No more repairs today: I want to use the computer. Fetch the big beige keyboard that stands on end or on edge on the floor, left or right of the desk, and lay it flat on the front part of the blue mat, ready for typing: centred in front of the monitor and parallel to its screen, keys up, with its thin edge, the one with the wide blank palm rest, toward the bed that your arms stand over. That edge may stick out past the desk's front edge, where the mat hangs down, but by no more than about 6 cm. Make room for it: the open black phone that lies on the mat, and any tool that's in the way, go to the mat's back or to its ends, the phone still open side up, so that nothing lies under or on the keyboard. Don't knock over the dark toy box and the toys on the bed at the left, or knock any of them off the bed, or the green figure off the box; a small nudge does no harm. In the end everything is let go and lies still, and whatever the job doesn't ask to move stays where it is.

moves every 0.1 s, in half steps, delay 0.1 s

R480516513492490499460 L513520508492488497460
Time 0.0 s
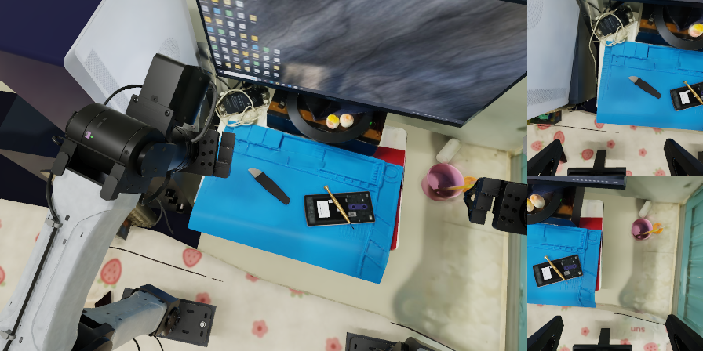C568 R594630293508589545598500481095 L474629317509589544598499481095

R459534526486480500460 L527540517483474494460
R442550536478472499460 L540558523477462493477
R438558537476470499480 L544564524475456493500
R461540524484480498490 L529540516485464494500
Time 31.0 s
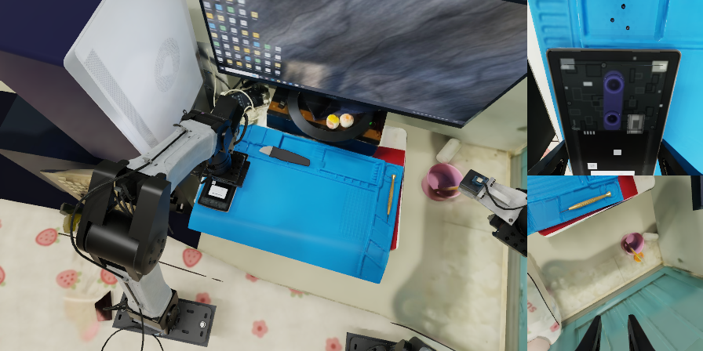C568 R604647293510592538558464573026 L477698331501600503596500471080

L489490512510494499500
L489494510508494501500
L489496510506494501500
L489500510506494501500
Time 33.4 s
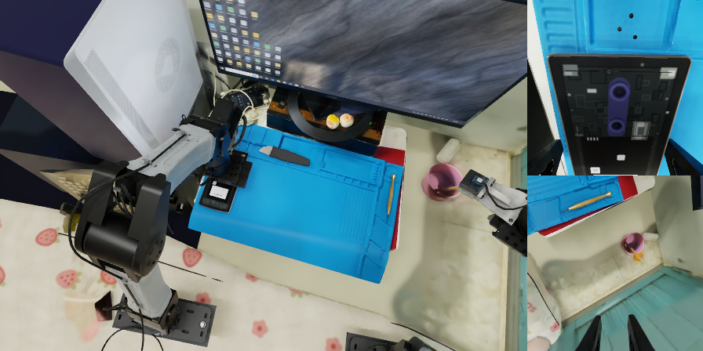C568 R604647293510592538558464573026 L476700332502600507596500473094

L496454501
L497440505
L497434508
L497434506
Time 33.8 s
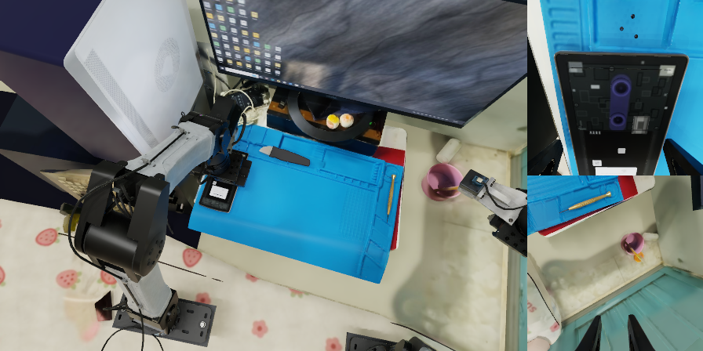C568 R604647293510592538558464573026 L476697332501600506596500473094

L496442503
L496448501
L496456501
L496460503
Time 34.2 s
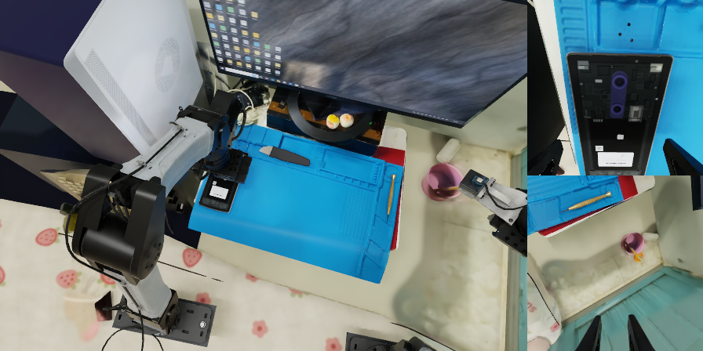C568 R604647293510592538558464573026 L476694332501600505596500473094

L497462505506498499500
L497462506506498499500
L499466508506498499500
L497476505
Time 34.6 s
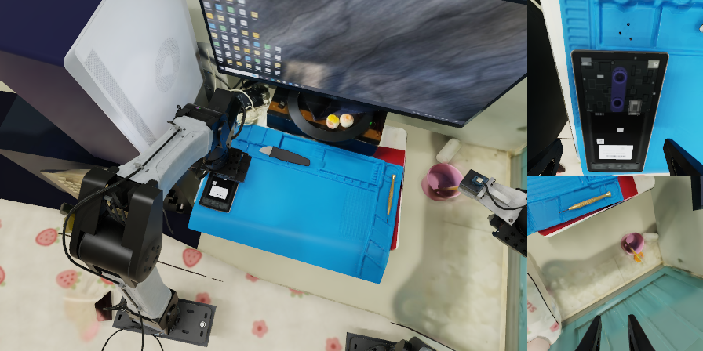C568 R604647293510592538558464573026 L476692332501600506596500473094

L496480503
L498480502
L499480504
L499480504
L499480504
L499480504
L499480504
L499480504
L499480504
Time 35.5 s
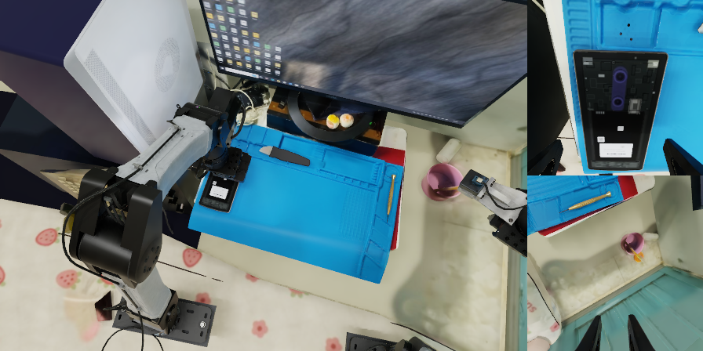C568 R604647293510592538558464573026 L476692332501600506596500473094

L499482506
L499488504
L498496502
hold
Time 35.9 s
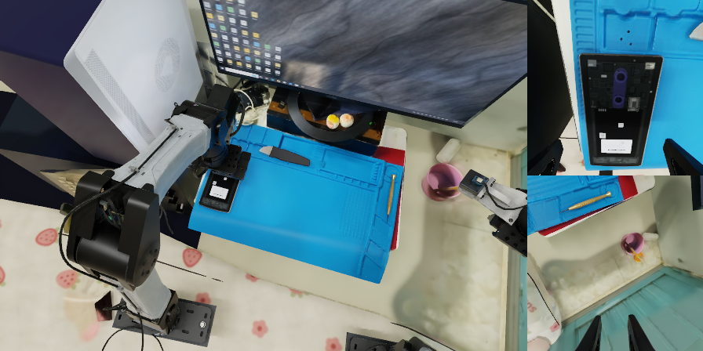C568 R604647293510592538558464573026 L476690333501600507596501474094

hold
L494472475500498500495
L491446449500494500495
L488438425498488498490
L485450407494484499490
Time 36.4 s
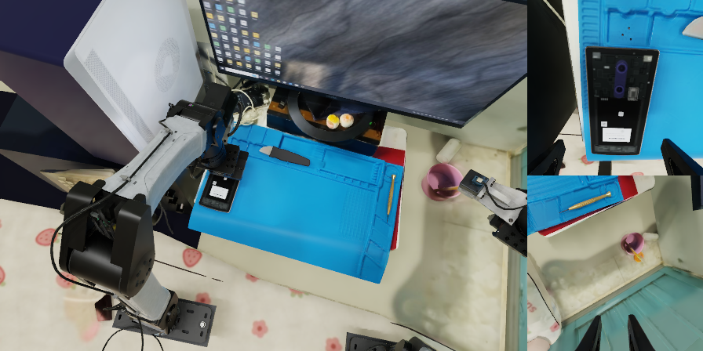C568 R604647293510592538558464573026 L475681329503599511597500477086

L484472397488480502490
L491496419486484502490
L491496420486482502490
L487494419488478500490
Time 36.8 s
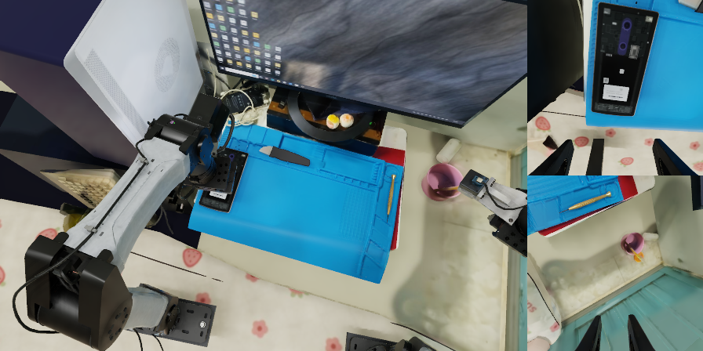C568 R604647293510592538558464573026 L472675317502599510599499487070

L483488407488474500490
L488492425490480499490
L484494426490476499490
L479500420488472500490
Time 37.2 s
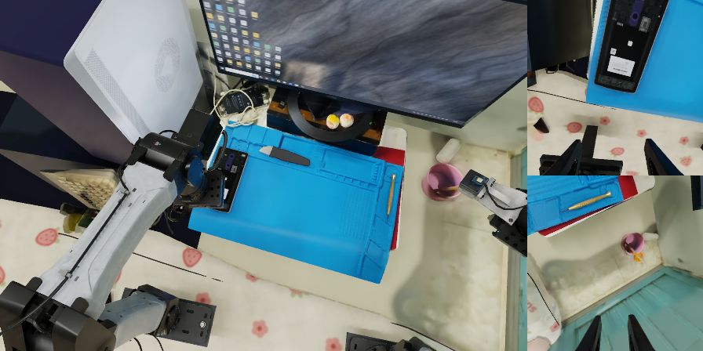C568 R604647293510592538558464573026 L469671307503599510600497499055

L476498414488468500490
L468494412488462500493
L460494415488456500500
L451500426486450500500
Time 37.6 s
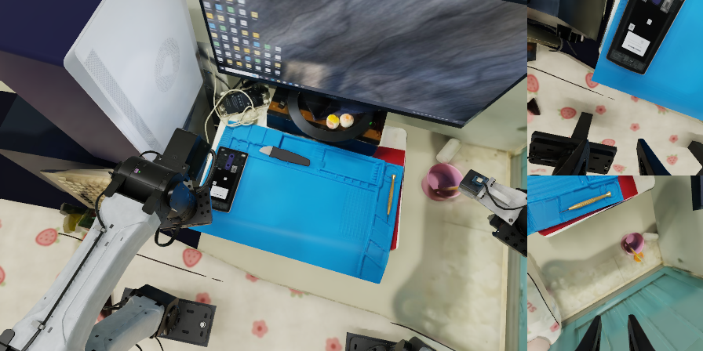C568 R604647293510592538558464573026 L464668296503599511599495516045

L445502439486448502500
L444506459486446504500
L444508473486448504500
L442508490489448506500
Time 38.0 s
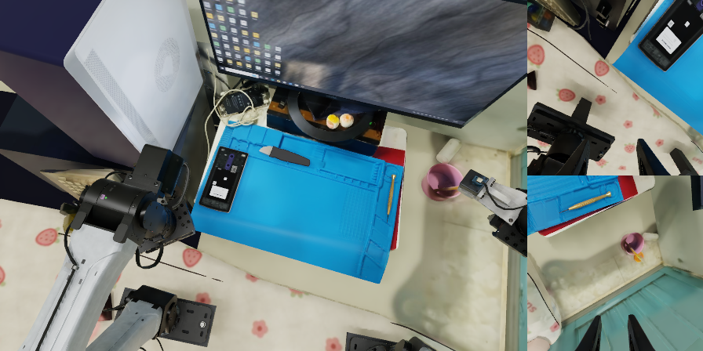C568 R604647293510592538558464573026 L455665290501600510590495544045

L441506498491450505500
L439504509493452505500
L436502519495454507500
L431500530497454506500
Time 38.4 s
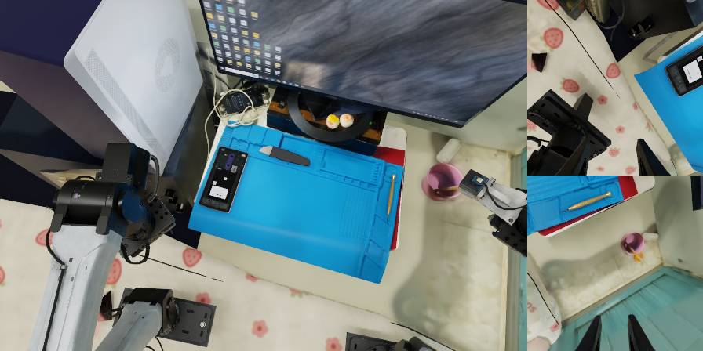C568 R604647293510592538558464573026 L445666290497600507573498569045

L430498536499454506500
L423500541501454506500
L419500546501456506500
L442502534501470504500
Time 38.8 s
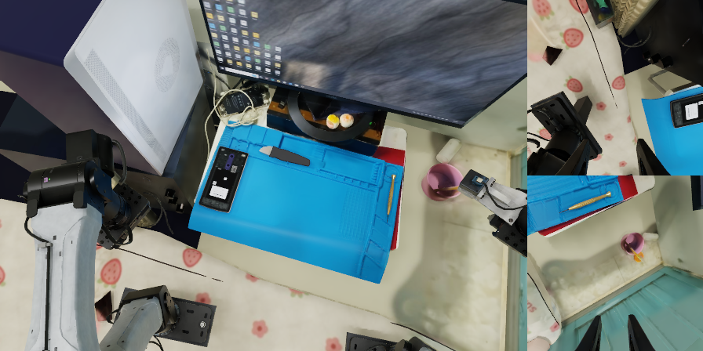C568 R604647293510592538558464573026 L433665294493600504551500586045

L442504536501472504500
L435506537503470504500
L438506533500472502500
L433510538503470504500
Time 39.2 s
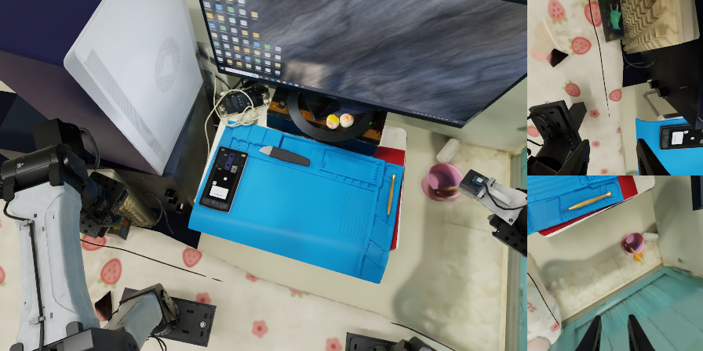C568 R604647293510592538558464573026 L423665299492600504535500594045

L429510540503470504500
L427510538503470504500
L421514543503470504500
L421516545504470501500
